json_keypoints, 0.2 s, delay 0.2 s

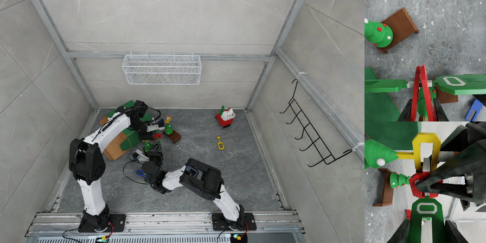R 329 62 147, 99 -11 0, 1 1 100, 43. L 381 102 143, 10 -39 -92, -97 -24 0, 25. Camera -124 -42 876, 65 -2 -76, -1 -100 2
{"right": {"points": [209.7, 75.8, 147.9, 328.8, 62.1, 116.0, 329.1, 62.6, 178.9]}, "left": {"points": [369.3, 149.0, 253.1, 359.2, 96.8, 143.2, 403.0, 107.4, 143.4]}}

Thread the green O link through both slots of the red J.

{"right": {"points": [208.9, 75.6, 147.6, 328.0, 61.8, 137.2, 328.1, 61.9, 157.2]}, "left": {"points": [369.2, 149.0, 253.0, 363.5, 98.0, 143.0, 398.7, 106.6, 143.2]}}
